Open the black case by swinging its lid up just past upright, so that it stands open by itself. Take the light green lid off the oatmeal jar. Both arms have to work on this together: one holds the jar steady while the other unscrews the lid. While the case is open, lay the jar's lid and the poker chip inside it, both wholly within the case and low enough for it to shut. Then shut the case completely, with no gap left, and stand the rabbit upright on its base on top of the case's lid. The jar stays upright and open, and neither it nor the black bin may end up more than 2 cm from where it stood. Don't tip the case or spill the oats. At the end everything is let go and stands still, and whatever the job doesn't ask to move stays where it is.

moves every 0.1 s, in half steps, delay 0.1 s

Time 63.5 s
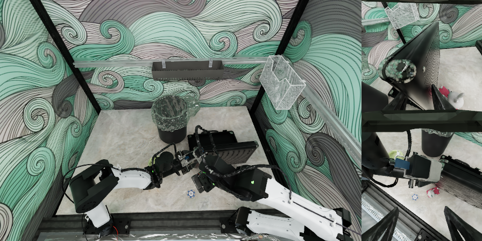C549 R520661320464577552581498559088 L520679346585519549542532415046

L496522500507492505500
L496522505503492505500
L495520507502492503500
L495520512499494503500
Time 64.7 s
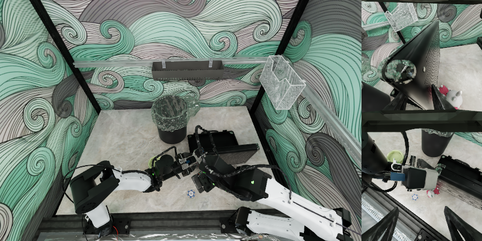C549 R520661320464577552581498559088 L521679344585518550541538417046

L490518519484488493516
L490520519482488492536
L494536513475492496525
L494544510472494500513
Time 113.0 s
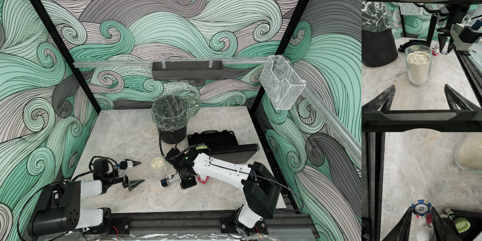C549 R500699325489599504467493594038 L451696335592519533534499406095

R468436597507494489490
R481444592507492492490
R492456583507492492490
R503466574505492493490
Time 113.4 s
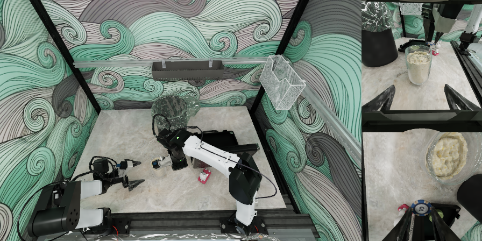C549 R492688341488599510466487593038 L451696335592519533534499406095

R507480552502492492490
R516488556502492492490
R527492563501492495490
R532490581504492495490
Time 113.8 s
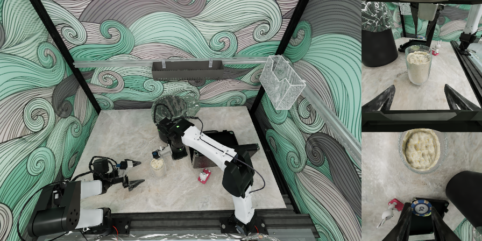C549 R493683352489599512463485592038 L451696335592519533534499406095

R528494565503494498490
R536504555501492497490
R547516549498492497490
R553520557499492498490
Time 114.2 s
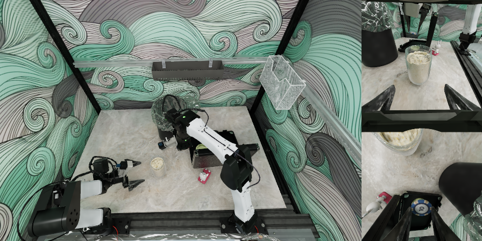C549 R499682363490598515462482591038 L451696335592519533534499406095

R544520549497494499490
R546528545497494502490
R545536539494492501490
R553544541492492502490
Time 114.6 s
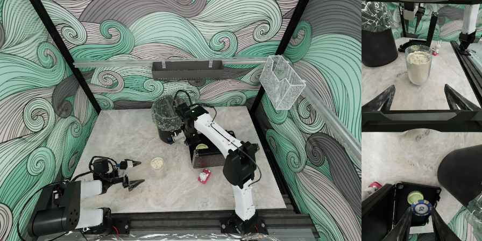C549 R508683370491598515463483591038 L451696335592519533534499406095

R543538535494494501490
R547544533492494502490
R547548530491494501490
R557554532488494500490
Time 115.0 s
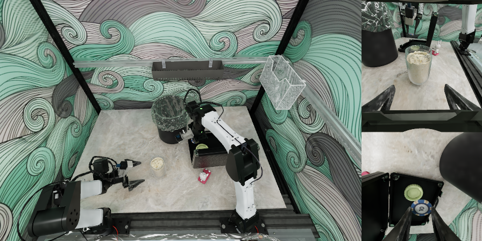C549 R518687375491599513462485591038 L451696335592519533534499406095

R547548526489496502490
R550550527487496501490
R550552527487496501490
R556558530484498500490
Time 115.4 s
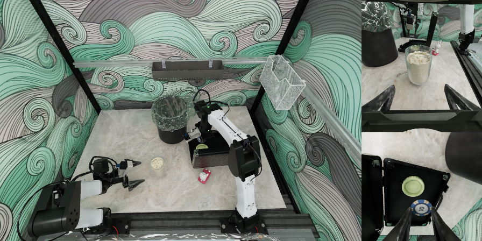C549 R529693380492599508462490592038 L451696335592519533534499406095

R547546526487498501490
R545544527487498501490
R544544528487498501490
R547550526484500500490
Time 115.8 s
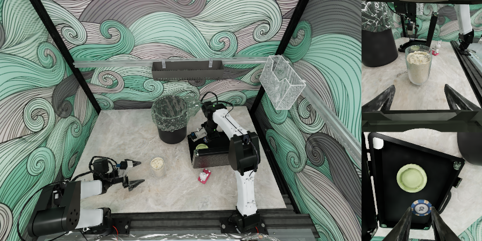C549 R537700385494600503464495593038 L451696335592519533534499406095

R541548516484500500490
R529550506487500501490
R513546499489498502490
R506544499492496502490
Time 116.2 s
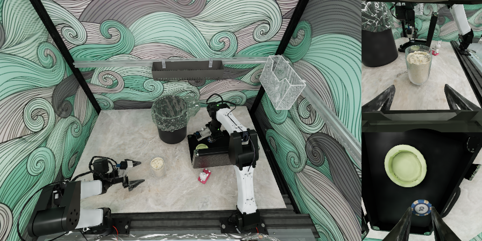C549 R544706388495600499466500594038 L451696335592519533534499406095

R502540499494496501490
R498544497492498502490
R498542497493498504490
R499544494494498501490
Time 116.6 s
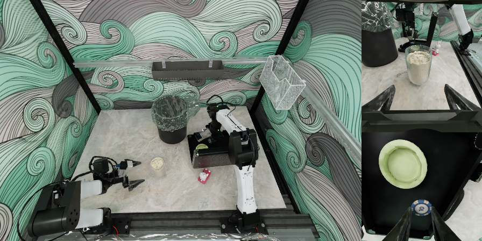C549 R544710389495600499464500593038 L451696335592519533534499406095

R499544494492498502490
R498540497495500503490
R498538497
R499538494495500503490
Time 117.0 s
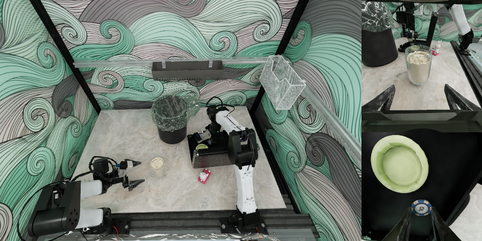C549 R544713389495600498464500593038 L451696335592519533534499406095

R498530497495500503490
R497522499
R498520497495500503490
R499520494492500502490
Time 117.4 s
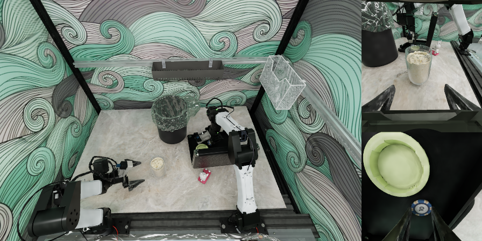C549 R544715389495600499464499593038 L451696335592519533534499406095

R499520494492500502490
R499520494492500502490
R499518494492500502490
R499518494492500502490
R499516494492500502490
R499516494492500502490
R499516494492500502490
R499516494494500501490
R499516494494500501490
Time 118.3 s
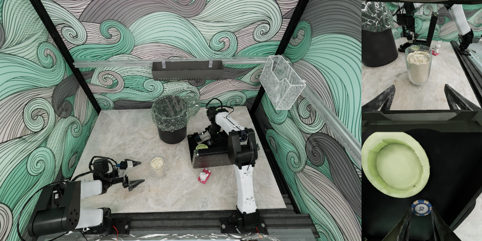C549 R544715389495600498464500593038 L451696335592519533534499406095

R499512494495500503490
R500510496
R500510496
R500510496
R500510496
R500510496
R500510496
R500508496
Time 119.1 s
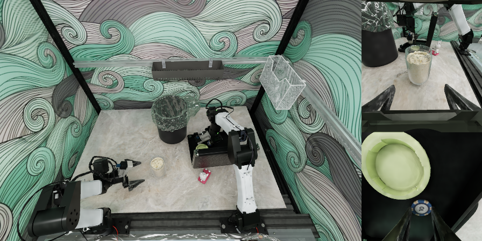C549 R544716388494600497464500593038 L451696335592519533534499406095

R500506496
R500506496
R498504497
R500506496
R500506496497500499519
R500506496497500499519
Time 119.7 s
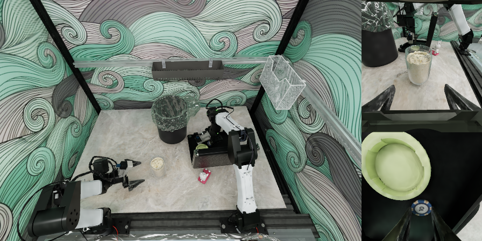C549 R544716388494600497464501593038 L451696335592519533534499406095

R500506496497500499517
R499506498
R499506498
R499506498
R499506498
R499506498
R499506498
R499506498
R499504498
R499504498
R499504498
R499504498
R499504498
R499504498
R500504500
R500472500
R499438498
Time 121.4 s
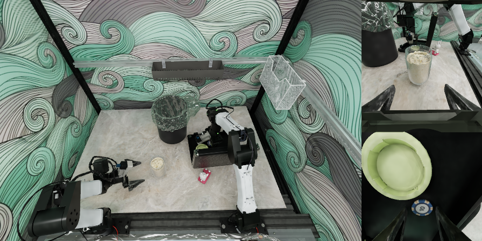C549 R544716388494600496464502593055 L451696335592519533534499406095

R499410494500508504500
R500386488503516510500
R499384475504528516500
R500374468507540521500
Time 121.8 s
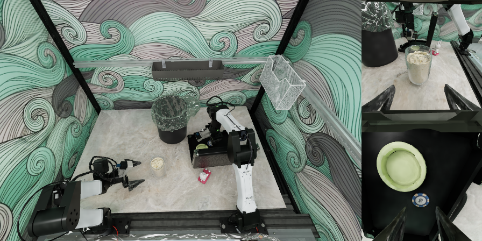C549 R544709388492599493468503595055 L451696335592519533534499406095

R498360464512548525500
R498356460513552527500
R495362452512554530500
R496368449511554528500
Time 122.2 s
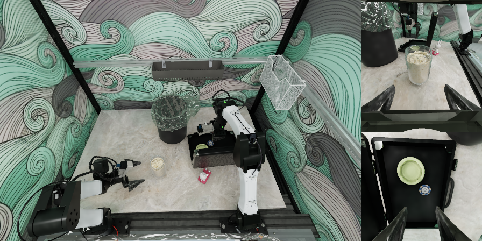C549 R544694384482598500487497599055 L451696335592519533534499406095

R497372442511556528500
R497370442512556530500
R497374435512556530500
R500376431514556529500
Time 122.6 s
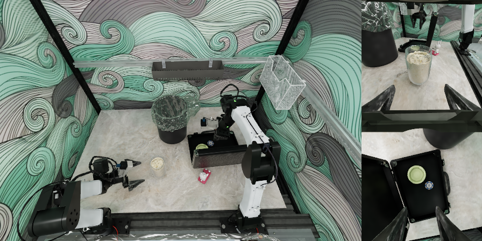C549 R544678376472595510514494599055 L451696335592519533534499406095

R500396436512548525485
R499414445512542521485
R500432456511534519473
R500444461510530517481
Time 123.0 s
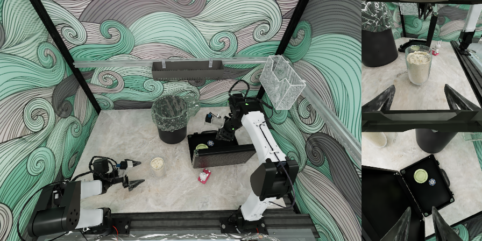C549 R545666367467592520536493593037 L451696335592519533534499406095

R501446462512528516475
R502444464515528514484
R503436450519534517486
R505432437521540520495
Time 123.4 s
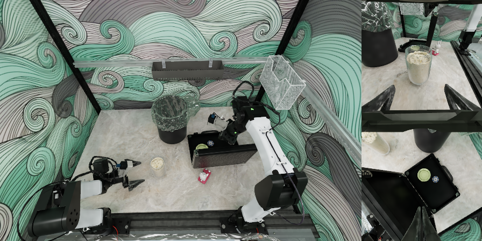C549 R545662360465590524549496587000 L451696335592519533534499406095

R506436423524548521500
R507442420525550523500
R504454447523540519500
R505472453522542518500
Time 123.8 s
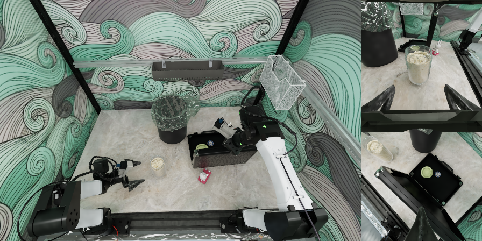C549 R547656347464586535565496576000 L451696335592519533534499406095

R506488450522546518500
R508492461521538513500
R511494466526540513500
R511502480529542514500
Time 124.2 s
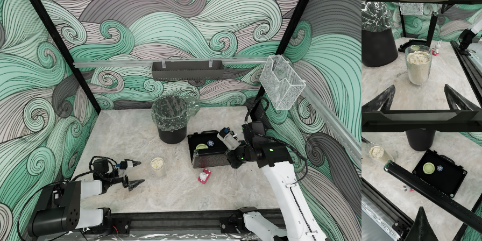C549 R547658336466582545579499562000 L451696335592519533534499406095

R511514482523540512500
R510508497525538511500
R510500517529534511500
R509504525527530510500
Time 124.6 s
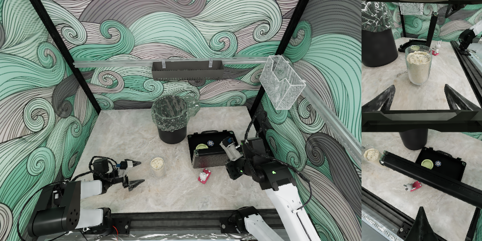C549 R547665330469580551586500551000 L451696335592519533534499406095

R509498525526526508500
R506484527527522507500
R505480525527518507500
R506480522527516507500
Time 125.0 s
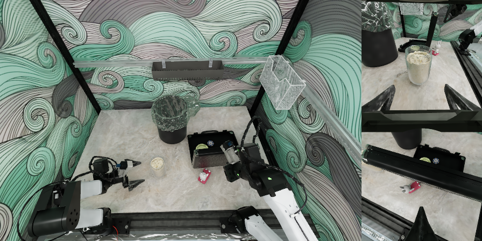C549 R548670331473579554590501543000 L451696335592519533534499406095

R505482520527516507500
R504482519527516507500
R505478520525514507500
R506472522525512507500
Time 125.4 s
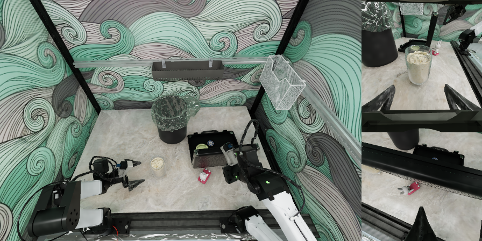C549 R548673331475578557592501540000 L451696335592519533534499406095

R506468522525510507500
R504468519524508505500
R504468519524506505500
R503466517524506505500
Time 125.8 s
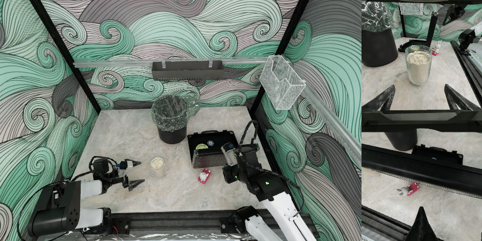C549 R548673331476578558593501538000 L451696335592519533534499406096

R503466517522506506500
R503468517522506506500
R503468517522506506500
R503468517522506506500
R503468517522506506500
R503468517521506504500
R503472514518504503500
R503480512513502502500
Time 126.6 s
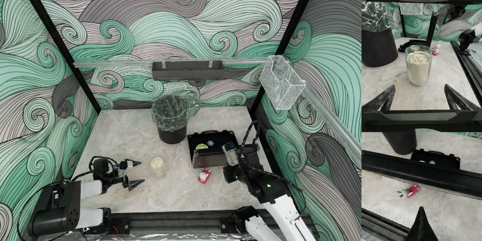C549 R548671332476574562593500536000 L451696335592519533534499406096

R501484509510502501500
R500486507510502501500
R500486507510502501500
R500486507510502501500
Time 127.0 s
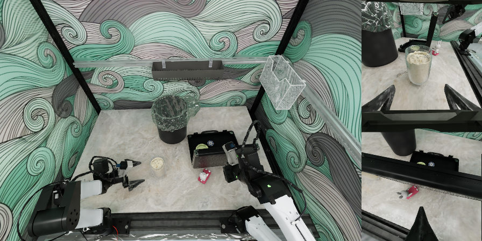C549 R549671332476574563593500536000 L451696335592519533534499406096

R500488507508500502500
R500488507508500502500
R501488506508500502500
R499488505508500502500
R499488505507500500500
R500488507507500500500
R500488507508500502500
R501488506507500500500
R499480535510504501500
R497470564513508502500
